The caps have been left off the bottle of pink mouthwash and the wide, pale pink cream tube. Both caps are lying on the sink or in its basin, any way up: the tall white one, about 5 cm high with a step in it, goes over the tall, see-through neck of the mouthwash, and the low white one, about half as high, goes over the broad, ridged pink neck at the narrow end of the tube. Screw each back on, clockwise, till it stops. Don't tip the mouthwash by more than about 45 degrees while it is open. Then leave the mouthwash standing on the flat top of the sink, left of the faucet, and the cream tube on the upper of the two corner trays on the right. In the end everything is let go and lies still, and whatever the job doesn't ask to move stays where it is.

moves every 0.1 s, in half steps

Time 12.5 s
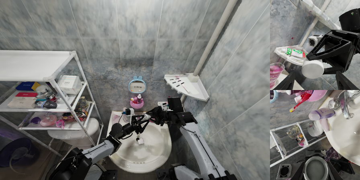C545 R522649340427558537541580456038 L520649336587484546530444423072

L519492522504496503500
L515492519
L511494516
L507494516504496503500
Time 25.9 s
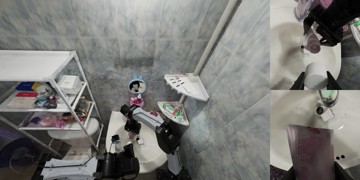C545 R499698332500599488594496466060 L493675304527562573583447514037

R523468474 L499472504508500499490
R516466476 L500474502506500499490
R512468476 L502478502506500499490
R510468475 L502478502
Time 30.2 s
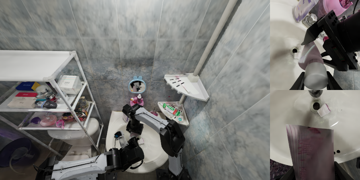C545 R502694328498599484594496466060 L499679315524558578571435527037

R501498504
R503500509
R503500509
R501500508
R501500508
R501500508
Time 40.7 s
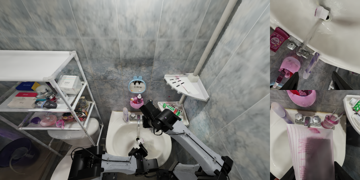C545 R526652333498585553600498508060 L507699311499562578423549460059

R548438518542492483490 L518550491468480488500
R553434519544494481490 L522548490466480486500
R553436519542496483490 L522548490468482488500
R560430519542496481490 L518548489468482488500
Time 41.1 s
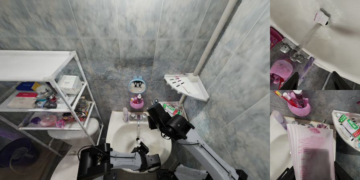C545 R532645332499577564599492512060 L509703314495566575430551450059

R562426519542498479490 L518546489468482488500
R562426517542498479490 L518544489466480488500
R564424517539498476490 L518544489466480488500
R564420517537498474490 L519544487466480488500
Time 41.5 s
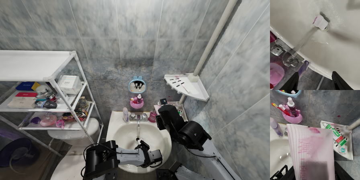C545 R543634331503565576597481513060 L511708316491572569440551439059

R564416517535496474490 L519544487466480488500
R541430519530498481490 L513536482469486493500
R539418523528494480490 L513534482469486493500
R536412525526492478490 L515534482469484491500
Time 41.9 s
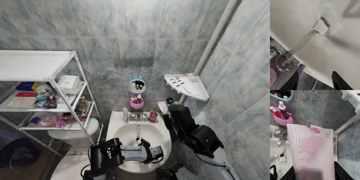C545 R552627331508558581594469512060 L513711319489576564449551431059

R546400528526490476490 L517538485467482490500
R542400536525484474490 L513540486465480492500
R535402545521478471490 L513538486463480492500
R528400551520472469490 L513536484463480492500
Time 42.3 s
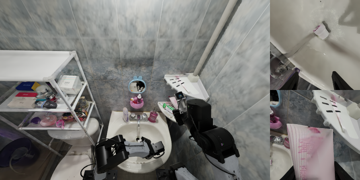C545 R563614332513550585590457511060 L515714322487580558460549423059

R522406563516470466490 L513536484463480490500
R523412565516468466490 L511536482463480490500
R526416561516468466490 L511536482463480492500
R530422562516470466490 L513534482463480492500
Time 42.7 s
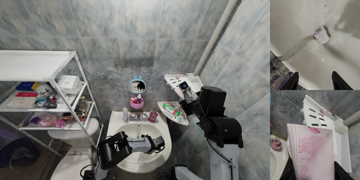C545 R571604341514547587581444517060 L517716325486585551472546416059

R529426566516470466490 L513532482463478490500
R531428566516472466490 L512532480463478490500
R525454579508476475490 L510532479463478490500
R516478592501480482490 L512534480463478490500
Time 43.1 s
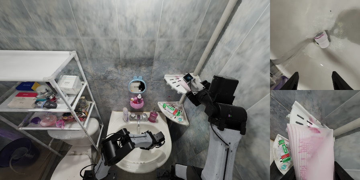C545 R577596350512544589572434523060 L519719328485589544485542410059

R510498595498484489490 L512532480463480490500
R509520587489490496490 L513536484462476487500
R506536572482494499490 L514538488458472485500
R503532551484496499490 L516542491458468485500
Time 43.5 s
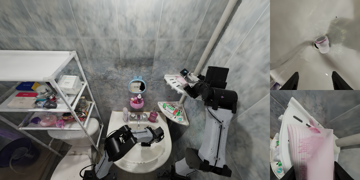C545 R579600361508552585570436532060 L520722332485592536497536407059

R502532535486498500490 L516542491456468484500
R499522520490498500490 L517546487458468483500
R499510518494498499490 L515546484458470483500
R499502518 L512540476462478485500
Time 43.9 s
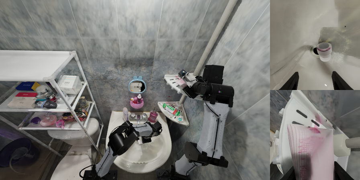C545 R579606363507561579571441539060 L521728338487596525518527405059

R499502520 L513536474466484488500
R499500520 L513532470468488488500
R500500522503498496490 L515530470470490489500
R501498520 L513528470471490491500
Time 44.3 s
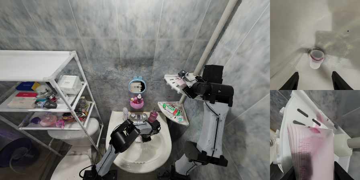C545 R579607363507562579571442539060 L521731339488597519525521406059

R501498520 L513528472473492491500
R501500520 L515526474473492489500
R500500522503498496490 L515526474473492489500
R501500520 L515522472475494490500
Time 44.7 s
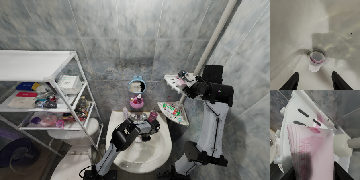C545 R579607363506562579571442540060 L520734340488598516529519406059

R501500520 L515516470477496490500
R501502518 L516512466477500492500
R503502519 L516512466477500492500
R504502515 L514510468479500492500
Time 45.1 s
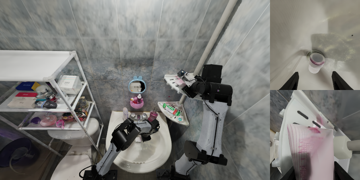C545 R579607365506561579570441540060 L521734340489598516531518407059

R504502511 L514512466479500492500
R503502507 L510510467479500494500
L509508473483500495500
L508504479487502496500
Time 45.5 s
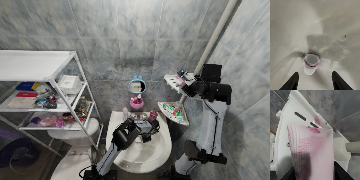C545 R579607366507560580570440539060 L522736338491599509531512406059

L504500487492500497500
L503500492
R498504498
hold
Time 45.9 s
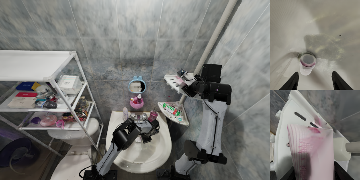C545 R579607366507560580570440539060 L522736336492600506531508405059

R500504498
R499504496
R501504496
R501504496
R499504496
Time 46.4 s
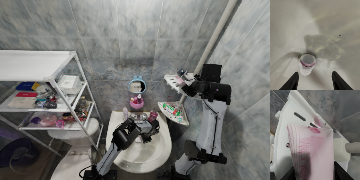C545 R579607366507560580570440539060 L522736336492600506531508405059

R499504496
R501504496498500502514 L486516510503516507500
R499504496498500502514 L473532516506532511500
R499500496498500502513 L466552520507540516500
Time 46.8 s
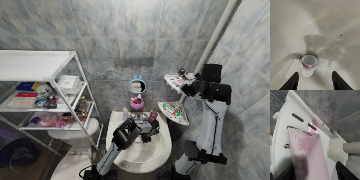C545 R580606367507558581570439538072 L522737337491599508525510404059

R497504493493500503500 L457568523507542517500
R496494487500500502500 L462566520505530515500
R497480483508500499500 L468558519505520509500
R493460468519500497500 L479542515503512505500
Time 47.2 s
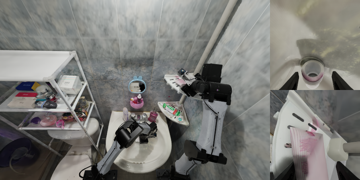C545 R580606366507558581570439538072 L517747339486598511512512402059

R492440454527500497500 L486532512504508503500
R487428435533498496500 L486526508502506502500
R485414424541498497500 L487524504502506502500
R475422421543494499500 L485520504
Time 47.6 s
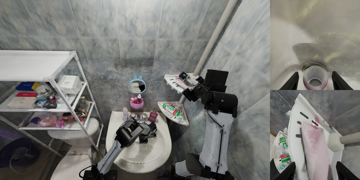C545 R577602356508551585569435533072 L517749340487598512510514401059

R469430422542492503500 L484516501
R455448443541486511500 L484512499
R443460464540480517500 L482512497
R443470488537478521500 L482510497
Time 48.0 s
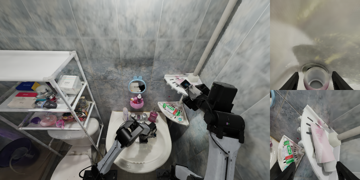C545 R572600345502540592570434528072 L517750341487598513510514402059

R445468499535478522500 L482510497
R447464503533478520500 L486508498499502504460
R445462501533478520500 L492506501500502502460
R446464497531476520500 L495482491500500500460
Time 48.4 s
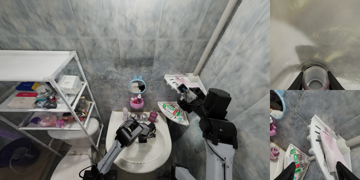C545 R565604345490533594574439529072 L516751340486598513509514401042

R446466493531476522500 L495460483500498498460
R451464491529478519510 L492432474500490490460
R451466491527478519510 L497404471499484482490
R457462492526480515506 L511394482502482476490
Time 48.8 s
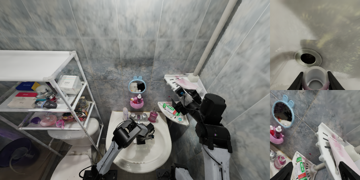C545 R559606345479526594576444532082 L512745336486598511511513401042

R457468490524480516500 L520392489502474466490
R453474488524478516500 L515400486501468462490
R450480485523476518500 L505410481495464457490
R448480483523474520500 L513412486496462453490
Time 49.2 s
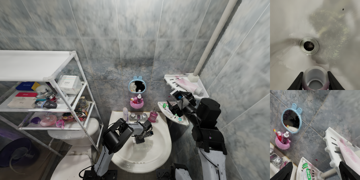C545 R554609345471521593577447536082 L510734334497599511523511403042

R449476481525474521500 L521414494497464449490
R449476481525474521500 L525418496499464447490
R447478479523474520500 L527420497497466445490
R449480479523474522500 L527420497498466443490
